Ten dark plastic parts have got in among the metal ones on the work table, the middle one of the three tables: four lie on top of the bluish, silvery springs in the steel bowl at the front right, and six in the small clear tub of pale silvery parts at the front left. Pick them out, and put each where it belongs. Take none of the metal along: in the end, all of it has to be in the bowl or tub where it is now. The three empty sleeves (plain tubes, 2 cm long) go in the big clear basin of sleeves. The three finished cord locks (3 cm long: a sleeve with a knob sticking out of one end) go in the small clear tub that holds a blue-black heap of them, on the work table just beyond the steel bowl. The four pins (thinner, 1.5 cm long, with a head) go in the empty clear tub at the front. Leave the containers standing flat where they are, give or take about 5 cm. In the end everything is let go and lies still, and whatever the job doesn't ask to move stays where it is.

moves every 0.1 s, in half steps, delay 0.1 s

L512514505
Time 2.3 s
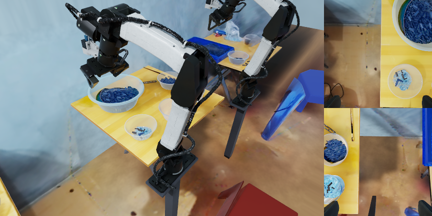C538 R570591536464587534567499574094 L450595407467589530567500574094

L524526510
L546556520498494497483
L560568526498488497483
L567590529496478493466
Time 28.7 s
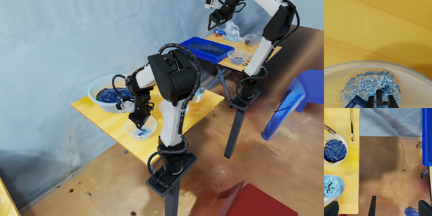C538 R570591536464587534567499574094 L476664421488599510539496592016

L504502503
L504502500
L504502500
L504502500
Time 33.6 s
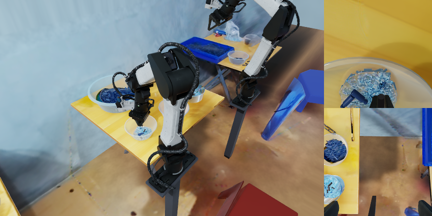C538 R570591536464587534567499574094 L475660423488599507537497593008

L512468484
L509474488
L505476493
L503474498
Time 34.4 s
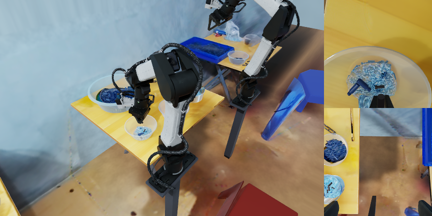C538 R570591536464587534567499574094 L476656421489599506537498593008

L503498498
hold
hold
hold
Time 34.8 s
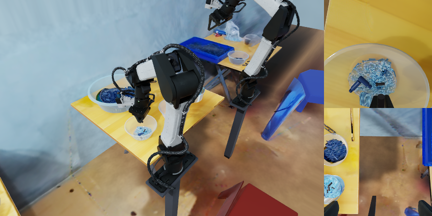C538 R570591536464587534567499574094 L477655421489599506537498593008

hold
L494486510
L487470518
L470446544500510500493
L457434563497520499493
L443440582496542500493
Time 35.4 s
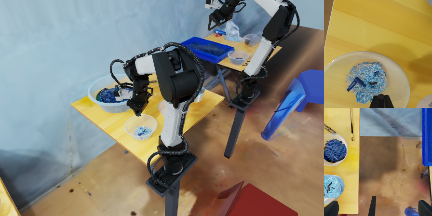C538 R570591536464587534567499574094 L473647427487599511539495592008

L433450590494558501493
L425472599493574504493
L422486610492586507494
L420512616493584508493
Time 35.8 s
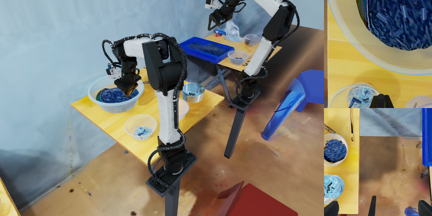C538 R570591536464587534567499574094 L460635445486598517562495579008

L419528618495580507494
L425554608493560504494
L431570598494542501494
L454584569495526498494
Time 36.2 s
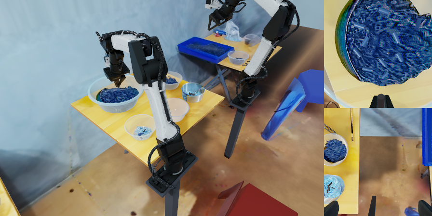C538 R570591536464587534567499574094 L447636465487597522585500553008

L470588544494514497493
L485576522495508496494
L485562518
L486546517
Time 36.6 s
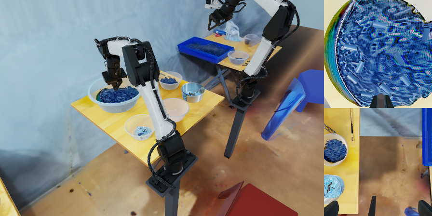C538 R570591536464587534567499574094 L443646470490598519589500546008

L486538517
L489540513501500497514
L490540510501500497511
L491540509501500497509
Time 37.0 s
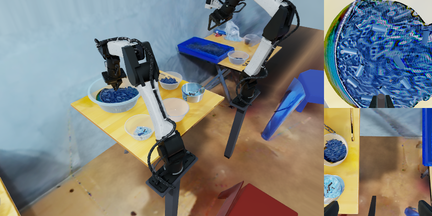C538 R570591536464587534567499574094 L443646471489597520589501545014

L490540510
L492538507
L498530501
L502516499
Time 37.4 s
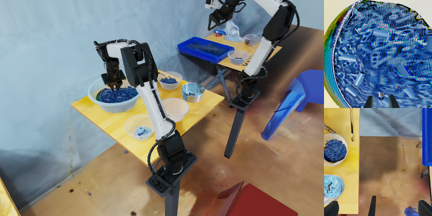C538 R570591536464587534567499574094 L442650473490597520589500545018

hold
hold
hold
hold
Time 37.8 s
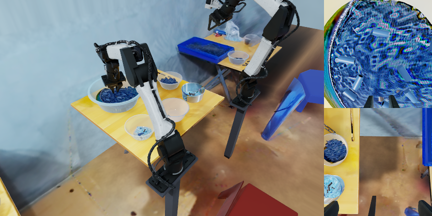C538 R570591536464587534567499574094 L442651473490597520589499545018

hold
L508478489
L514460481
L537424452497512502500
L558388424495522503500
L587370389496542505500
L603374369495560507500
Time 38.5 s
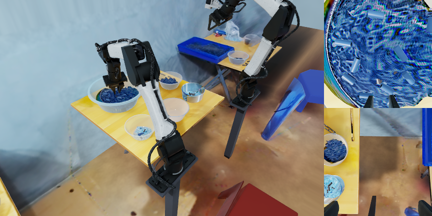C538 R570591536464587534567499574094 L446647466492598518592500540018

L619424351492576507500
L620470350489586504500
L615524358489584504500
L607552372493582504500
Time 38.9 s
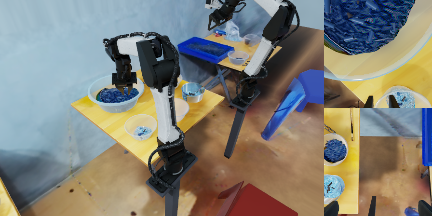C538 R570591536464587534567499574094 L463637443496599516600502507018

L588578398500564504500
L567590428508550507500
L541586466512530509500
L521576493515518510500
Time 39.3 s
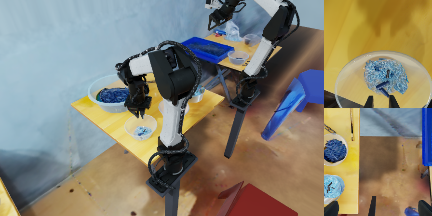C538 R570591536464587534567499574094 L479654421504600508598498478018

L501548518518512511500
L494530526518506511500
L492510527514504508500
L496500521510504506500
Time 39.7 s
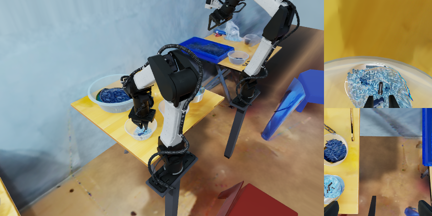C538 R570591536464587534567499574094 L481664419502599511596502473018

L501496513505504502500
L504496507
L506498503
L506496503
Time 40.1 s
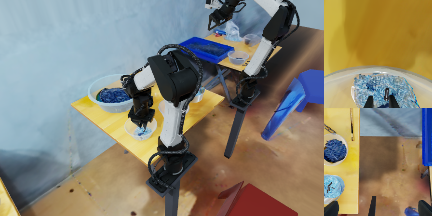C538 R570591536464587534567499574094 L480664421500599514596504473018

L506496503
L505496502
L503496501
hold
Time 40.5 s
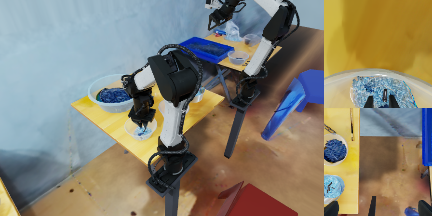C538 R570591536464587534567499574094 L481664421500599515596504472018

hold
L499496503
L499496503
hold
L498496501
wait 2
L498496501
L500504500498504501500
L502510499496510500500
L504516495494508497500
L505522493491506496500
L506526490490504494500
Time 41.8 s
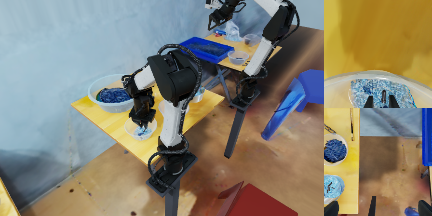C538 R570591536464587534567499574094 L481665421501599514595503469018

L506526490490502494500
L505520493493502495500
L502514495494502497500
L501510497
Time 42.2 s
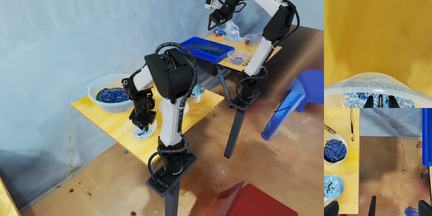C538 R570591536464587534567499574094 L482667420504599510595500468018

L501508497
L501506497
L501506497
L501506497
L501506497
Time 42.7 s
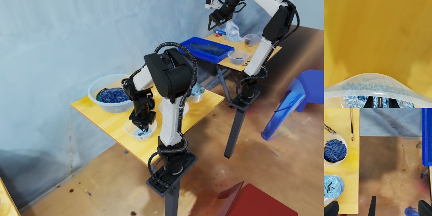C538 R570591536464587534567499574094 L482668420504600509595499467018

L501506497
L501506497
L501506497
L501506497
L501504497
L501506497
L501506497500500500482
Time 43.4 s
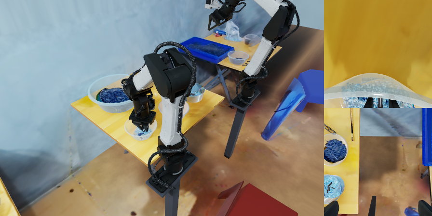C538 R570591536464587534567499574094 L482668420504600509595499467018

L501504497500500500482
L502506495497498499495
L503506494
L503506494
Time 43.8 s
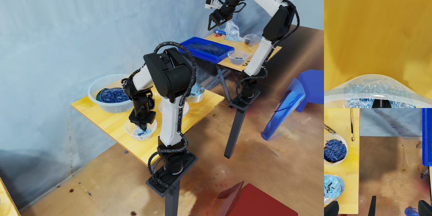C538 R570591536464587534567499574094 L482668420504599509594499467004

L503506494
L499494498504498503498
L497484504507498505498
L497466504508498507498
L496446505510498506498
L497430502507498505498
L500420500
L499430498
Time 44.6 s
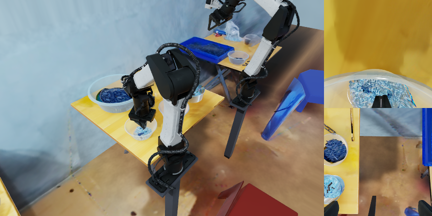C538 R570591536464587534567499574094 L481663421502599512594502467004

L503446494500498500498
L506464490
L505470493
L502474495
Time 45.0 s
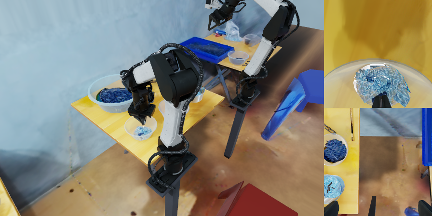C538 R570591536464587534567499574094 L481658421503599511594501467004

L499474498
L498474501
L498474501505498504498
L497476502505498504498
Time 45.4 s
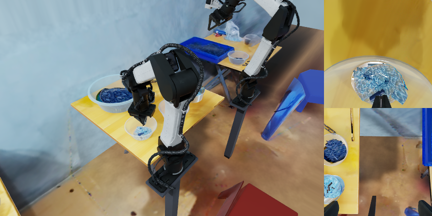C538 R570591536464587534567499574094 L482658420503599510594500467004

L498484501
L500494500
hold
hold
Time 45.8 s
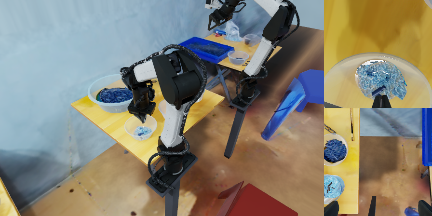C538 R570591536464587534567499574094 L481655421502599512594502467004

hold
hold
L508486507500502500498
L517472514
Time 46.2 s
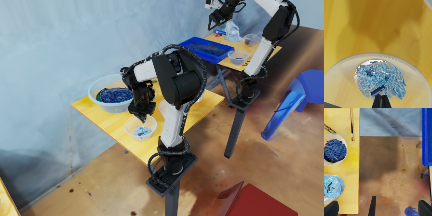C538 R570591536464587534567499574094 L482655421502599512595502468004

L546452536501520497498
L572442551500534496498
L597460563500558491498
L612488566498576485498
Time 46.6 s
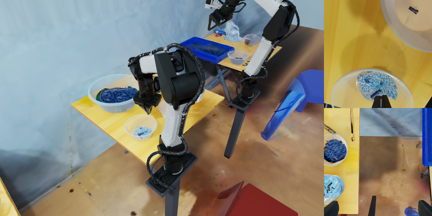C538 R570591536464587534567499574094 L489647429503599515589504455004

L618532564496586481498
L620558568501594481498
L608578566505578484498
L591586573513560486498
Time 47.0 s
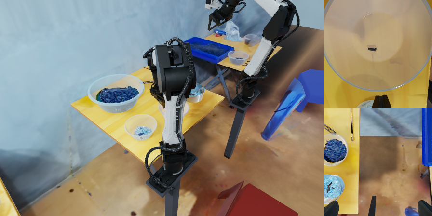C538 R570591536464587534567499574094 L508650437515599507563497422004

L563584563515536489498
L543580552511520491498
L524572530508510493498
L516566516503506494498
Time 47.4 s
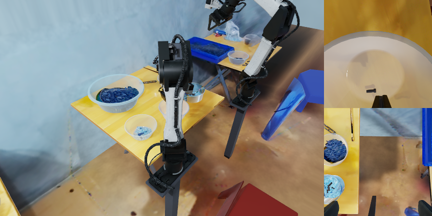C538 R570591536464587534567499574094 L517659445519598508548498412004

L510550506503504494498
L509536504502504495498
L509530500499504494536
L510528497499504494536
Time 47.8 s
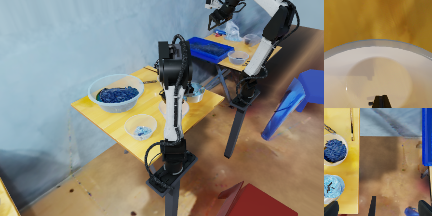C538 R570591536464587534567499574094 L518663447519598510547500412009

L509528495497504495523
L510528494497504495500
L508524493497504495500
L507516496
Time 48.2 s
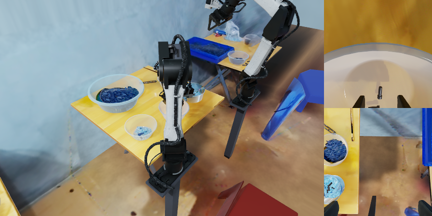C538 R570591536464587534567499574094 L518666447520597510547499412038

L504506500
hold
hold
hold
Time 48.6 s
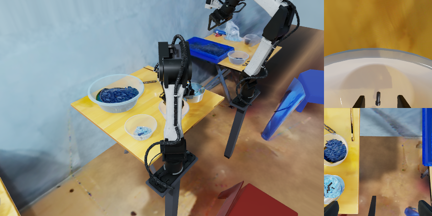C538 R570591536464587534567499574094 L519667447522597510545499411038

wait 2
L492480493
L487460489498496501500
L465418474495472503500
L445378462492450507500
L421360453492418511500
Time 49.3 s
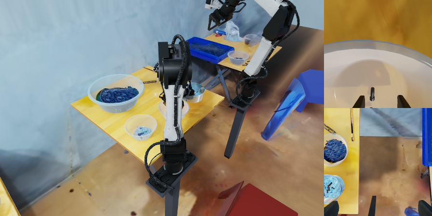C538 R570591536464587534567499574094 L518664444522597508548496412038

L405370441490394515500
L398412420484380513500
L395442410484374511500
L388472407488372511500
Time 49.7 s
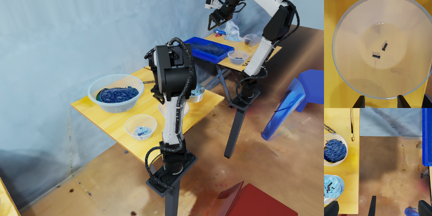C538 R570591536464587534567499574094 L505647438513598515582498444038

L389498399491372509500
L385534397494386510500
L382558403500400512500
L399570430502434512500
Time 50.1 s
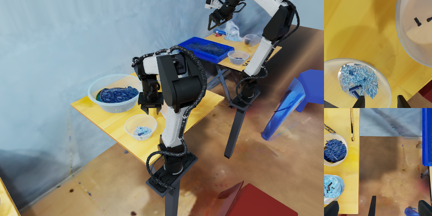C538 R570591536464587534567499574094 L490650422504599512600496500038

L415568463509462516500
L440548495511484516500
L454540507511494515500
L463520512508498514500
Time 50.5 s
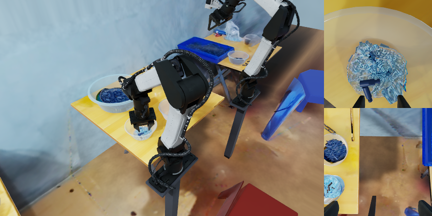C538 R570591536464587534567499574094 L481662413500599511598497522038

L469504510507498512500
L474494510507498512500
L478492505503496510500
L480494502502496508500
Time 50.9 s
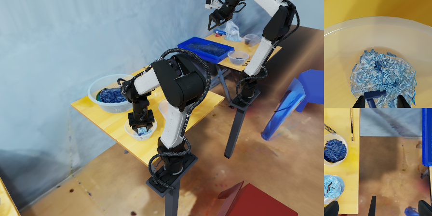C538 R570591536464587534567499574094 L479665415498599514598499521038

L483494498502496508500
L483494498499496507500
L487494498499498507500
L493494499
